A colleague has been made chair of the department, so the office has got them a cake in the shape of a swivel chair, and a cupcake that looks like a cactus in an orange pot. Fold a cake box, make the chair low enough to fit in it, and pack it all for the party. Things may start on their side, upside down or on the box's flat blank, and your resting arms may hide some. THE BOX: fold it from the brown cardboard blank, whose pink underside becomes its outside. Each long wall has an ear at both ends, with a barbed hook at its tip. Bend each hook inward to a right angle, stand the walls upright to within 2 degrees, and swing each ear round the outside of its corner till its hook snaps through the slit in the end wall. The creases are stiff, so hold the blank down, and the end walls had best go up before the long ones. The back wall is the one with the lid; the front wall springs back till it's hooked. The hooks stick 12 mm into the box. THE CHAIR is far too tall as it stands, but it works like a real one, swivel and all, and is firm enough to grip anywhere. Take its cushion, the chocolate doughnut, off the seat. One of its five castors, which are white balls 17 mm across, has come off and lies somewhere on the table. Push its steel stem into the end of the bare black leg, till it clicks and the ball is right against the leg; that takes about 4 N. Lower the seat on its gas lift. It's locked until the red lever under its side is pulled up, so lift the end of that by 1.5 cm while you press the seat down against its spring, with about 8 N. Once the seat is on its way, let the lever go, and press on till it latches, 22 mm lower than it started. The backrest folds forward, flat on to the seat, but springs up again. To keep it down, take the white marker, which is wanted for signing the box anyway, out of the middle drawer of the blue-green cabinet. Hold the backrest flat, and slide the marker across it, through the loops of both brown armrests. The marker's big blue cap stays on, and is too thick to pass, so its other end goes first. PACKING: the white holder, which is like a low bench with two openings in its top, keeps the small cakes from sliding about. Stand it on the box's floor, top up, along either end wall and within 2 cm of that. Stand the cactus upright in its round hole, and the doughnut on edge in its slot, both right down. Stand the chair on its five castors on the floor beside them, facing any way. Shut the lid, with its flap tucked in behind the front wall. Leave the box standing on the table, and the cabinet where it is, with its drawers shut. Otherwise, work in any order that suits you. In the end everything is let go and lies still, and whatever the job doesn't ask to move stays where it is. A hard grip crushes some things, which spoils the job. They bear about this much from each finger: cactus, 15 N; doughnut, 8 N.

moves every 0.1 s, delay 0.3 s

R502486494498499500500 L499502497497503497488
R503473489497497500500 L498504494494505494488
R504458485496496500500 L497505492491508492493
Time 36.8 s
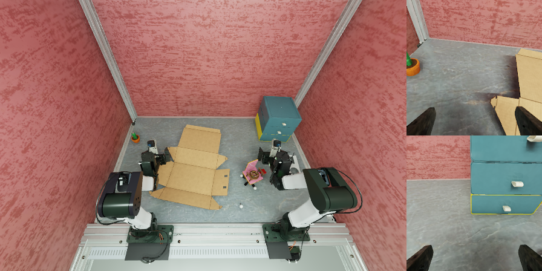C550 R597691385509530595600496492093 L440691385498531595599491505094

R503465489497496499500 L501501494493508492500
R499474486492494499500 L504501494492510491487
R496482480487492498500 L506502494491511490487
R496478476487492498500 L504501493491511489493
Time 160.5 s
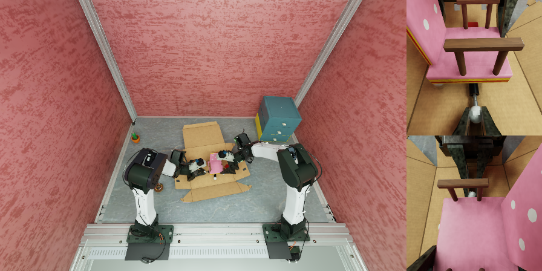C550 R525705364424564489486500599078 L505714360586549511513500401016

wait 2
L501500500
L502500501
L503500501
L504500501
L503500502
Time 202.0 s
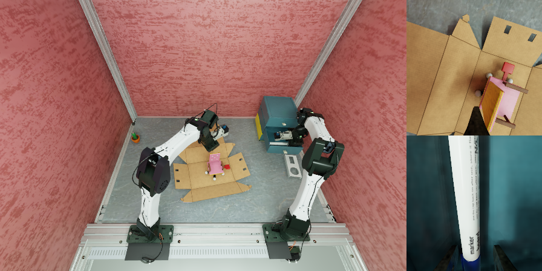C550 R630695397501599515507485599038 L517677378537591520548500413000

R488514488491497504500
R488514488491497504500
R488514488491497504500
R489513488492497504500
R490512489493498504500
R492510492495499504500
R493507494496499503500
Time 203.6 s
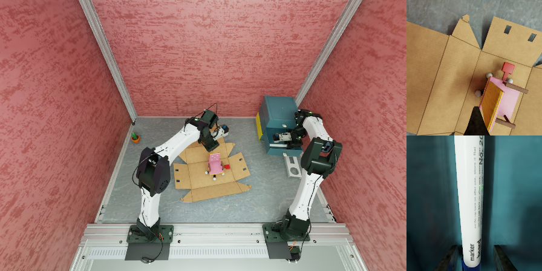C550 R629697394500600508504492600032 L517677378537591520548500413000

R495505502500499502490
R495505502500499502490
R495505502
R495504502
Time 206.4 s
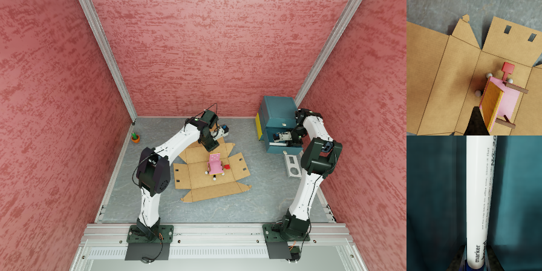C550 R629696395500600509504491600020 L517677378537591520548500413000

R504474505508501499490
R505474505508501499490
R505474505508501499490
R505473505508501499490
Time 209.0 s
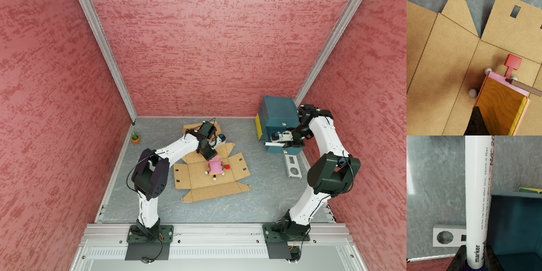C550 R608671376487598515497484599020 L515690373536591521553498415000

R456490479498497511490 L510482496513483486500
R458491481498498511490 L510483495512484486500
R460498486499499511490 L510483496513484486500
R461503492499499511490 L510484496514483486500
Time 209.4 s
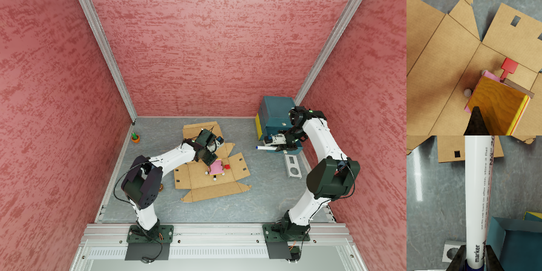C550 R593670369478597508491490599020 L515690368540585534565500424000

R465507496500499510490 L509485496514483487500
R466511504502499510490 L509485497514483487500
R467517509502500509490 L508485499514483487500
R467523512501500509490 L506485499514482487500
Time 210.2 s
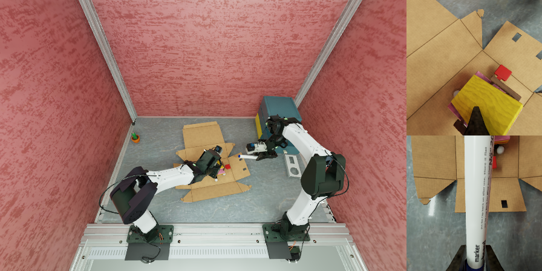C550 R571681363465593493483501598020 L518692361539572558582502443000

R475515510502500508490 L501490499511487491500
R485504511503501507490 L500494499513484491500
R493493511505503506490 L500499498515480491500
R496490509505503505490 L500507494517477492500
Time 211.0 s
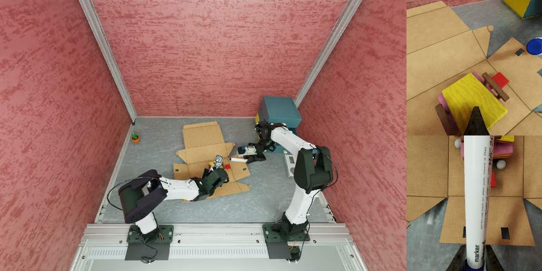C550 R561693365459590488479503598020 L521695355528553580594502466000

R498491507504502504490 L494502501512483495500
R498491507504502504490 L494501500510486496500
R498491506504502503490 L494499501508489497500
R498491506504502503490 L494501500506491499500
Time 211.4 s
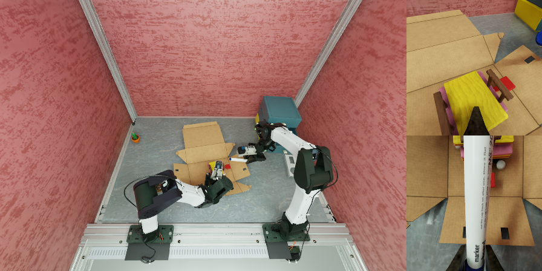C550 R561693365458590488479503598020 L521698355517542589598501481000

R498491506503502503490 L495504500505492501500
R499491505503502503490 L495507499504493502500
R499491505503502503490 L496507499502495502500
R499491505503502503490 L496507498501497502500
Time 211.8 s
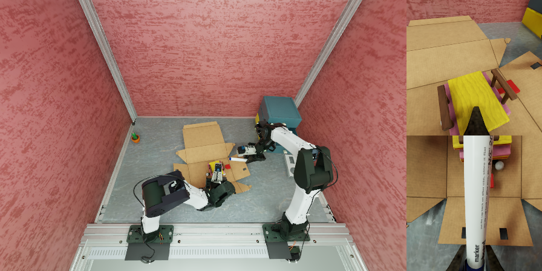C550 R561693365458590489480502598020 L521699355510535593599499489000

R499491505503502502490 L496507498
R499492505503502502490 L496507498499499503500
R499491505503502502490 L496507498499499503500
R500492505503501502490 L496508498499499503500
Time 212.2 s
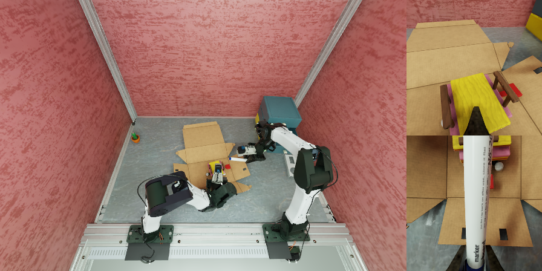C550 R561693365457590489480502598020 L520699355507532595600499493000

R500492505503501502490 L496508498499499503500
R500492505503501502490 L496508498499499503500
R500492505503501502490 L496507498499499503500
R500491505503501502490 L496507498499499503500
R499491505503501502490 L496507498499499504500
R499492504503501502490 L496508498499499504500
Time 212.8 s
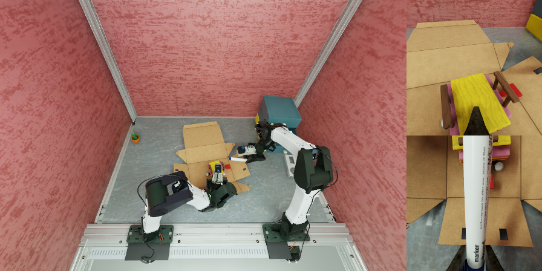C550 R561693365457590489480503598020 L520699355507532595600498493000

R499492504503501502490 L497507498499499504500
R499492504503501502490 L496507498499499504500
R499492504503501502490 L497507498499500504500
R499492504503501502490 L497507498499500504500
R499492504503501502490 L497507498499500504500
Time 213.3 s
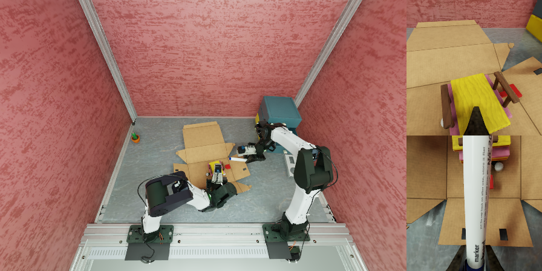C550 R561693365457590489480503598020 L520699355507532595600498494000

R500492504503501501490 L497508498499500504500
R500493503503501501490 L497508498499500504500
R500493503503501501490 L497507498499500504500
R501493503503501501490 L497507498499500504500
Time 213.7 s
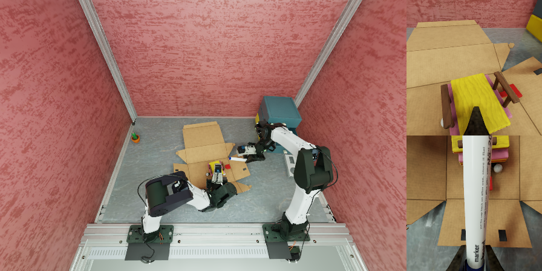C550 R560693366456589489480502598020 L520699355507532595600497494000

R501494502 L497508498499500504500
R501494502 L497507498499500504500
R501494501 L497507498499500504500
R501494501 L497507498499500504500
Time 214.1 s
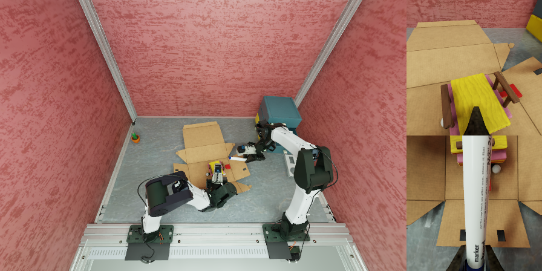C550 R560692366456589490480501598020 L520699355507532595600497494000

R501494501 L497507498499500504500
R501499502502499493490 L497507498499500504500
R502503504502497486490 L497507498499500504500
R504507506502496480490 L497507498499500504500
R505512505501495476490 L498507499499500504500
R509520503498496473490 L499506499499501503500
R512522501497497473490 L499506499
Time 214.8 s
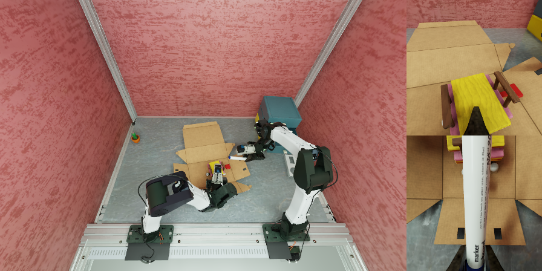C550 R559691368460591492479499598020 L520699355506531595600498495000

R513518500498498478490 L499506499498501502500
R513514500499498480490 L499507499498501502500
R512512500499498480490 L499507499498501502500
R510511501499498482490 L499506499498501502500
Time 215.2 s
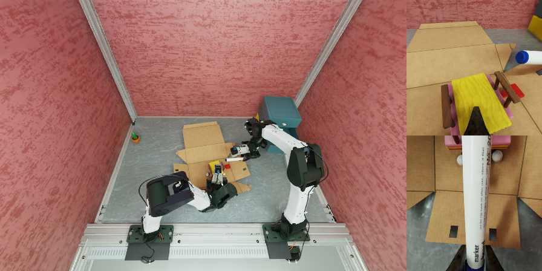C550 R558695369478597491474503597020 L520699355505530595600499495000

R506510498498498486490 L499506499498501502500
R504507496498499490490 L499506499498502502500
R504505496499500492490 L499506499498501502500
R504504497499500493490 L499506499498501502500
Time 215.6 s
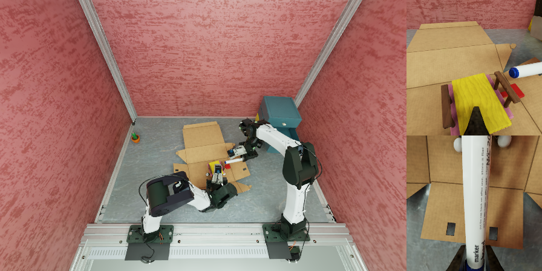C550 R559697370491599491472506596020 L520699355505530595600499495000

R505504498499500494490 L499506499498501502500
R506504498499499494490 L499506499498502502500
R506504498499499494490 L499506499498501502500
R506504498499499495490 L499506499498501502500
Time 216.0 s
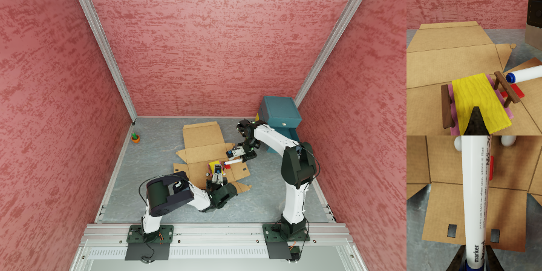C550 R558698370494599491473507596020 L520699355505530595600499495000

R506504498498499495490 L499506499498501502500
R505504498498499495490 L499506499498501502500
R505504498498499495490 L499506499498501502500
R506505498498499495490 L499506499498501502500
R506505498498499495490 L499506499498501502500
R506505498498499495490 L499506499498502502500
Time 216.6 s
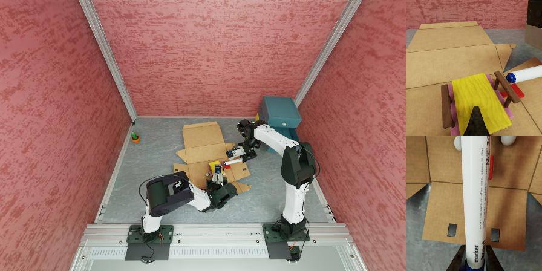C550 R558698370495599491473507596020 L520699355505530595600499495000

R506505498498499495490 L499506499498502502500
R505505498498499495490 L499506499498502502500
R506505498498499495490 L499507499498501502500
R505505498499499495490 L499507499498501503500
R504504498499499496490 L499507499498501503500
R504503498499499496490 L499506499498502502500
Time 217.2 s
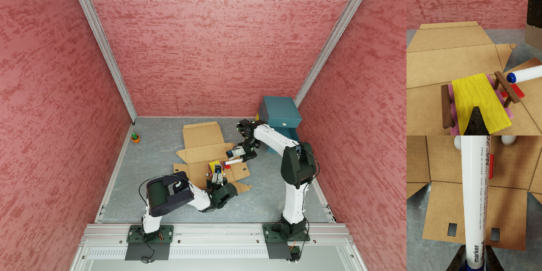C550 R558698370495599491473507596020 L520699355505530595600499495000

R504503498499499496490 L499506499498502502500
R504503498499499496490 L499506499498502502500
R503503498499499497490 L499507499498502502500
R503503498499499497490 L499507499498502502500
R503503498499499497490 L498507499498502503500
R503503498499499497490 L498507499497502503500
R503503498499499497490 L498507499497502503500
R503503498499499497490 L499507499498502502500
R502503498 L499506499498502502500
R501502499 L499506499498502502500
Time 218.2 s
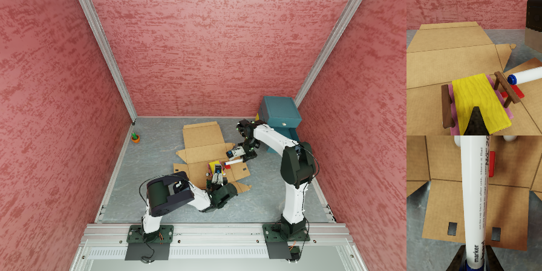C550 R559698370497600491473508596020 L520699355505530595600499495000

L498507499497502502500
L498507499497502502500
L498507499498501502500
R500501498 L499506498498502502500
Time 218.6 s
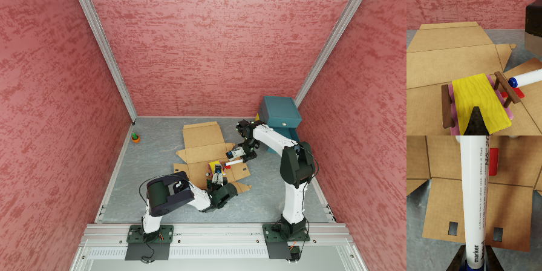C550 R559699369499600490472509596020 L520699355505530595600499495000

R499502498 L499506499498502502500
R499503497 L499507499498502502500
R499504496 L498507499497501502500
R500504497 L498507499497501502500
R500504497 L499507499498502502500
R500503499 L499506499498502502500
R500503499 L499506499498502502500
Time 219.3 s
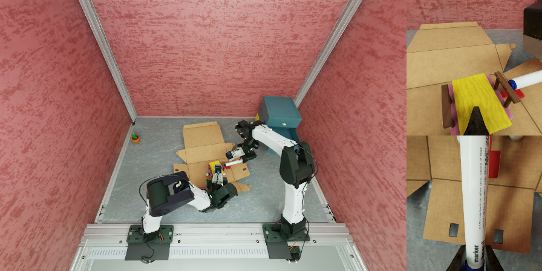C550 R559699369499599490472510595020 L520699355505530595600499495000

R501503499 L498507499497501502500
R501503499 L498507499497501502500
R501503499 L499507499498502502500
R501503499 L499506499498502502500
R501503499 L499506499498502502500
R501502500 L498507499497502502500
L498507499497501502500
L498507499498502502500
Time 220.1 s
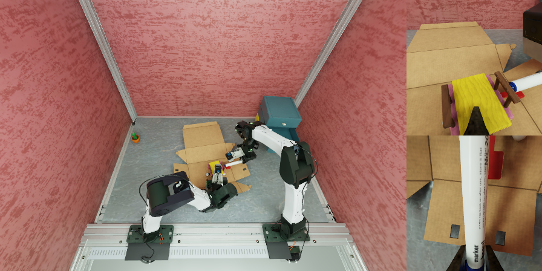C550 R559699368499599489472510595020 L520699355505530595600499495000

L499506499498502502500
L499506499498502502500
L498507499497502502500
R498498499 L498507499497502502500
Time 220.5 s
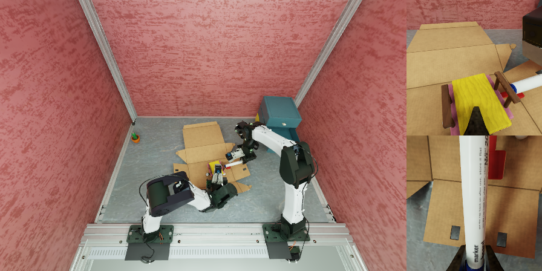C550 R559700368499599489472510595020 L520699355505530595600499495000

R496497498 L498507499498501502500
R493497497 L499506498498502502500
R491497497 L499506499498502502500
R490497497 L499507499498502502500
R490496498 L498507499497502502500
R490496498 L498507499497501502500
R490496498 L498507499497502502500
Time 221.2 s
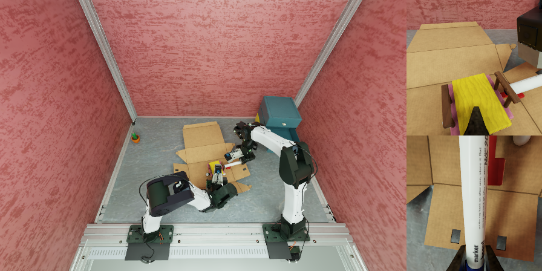C550 R557700368500599489472510595020 L520699355505530595600499495000

R490496499 L499506499498502502500
R489496499 L499506499498502502500
R491496500 L499506499498502502500
R493496501 L499507499498502502500
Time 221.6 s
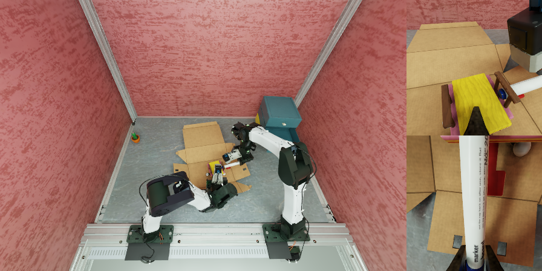C550 R555700367500599489472510595020 L520699355505530595600499495000

R494497501 L498507499497502502500
R494497501 L498507499497501502500
R495498500 L498507499498501502500
R497499500 L499506499498502502500
